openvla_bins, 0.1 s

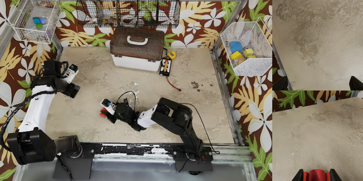R -178 105 923, -83 -20 52, 45 -78 43, 39. L -352 -18 873, -3 5 100, 88 48 0, 84. Camera 925, -2 -48 -87

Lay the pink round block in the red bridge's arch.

139 125 111 125 133 125 103 128 128 128 128 128 128 225
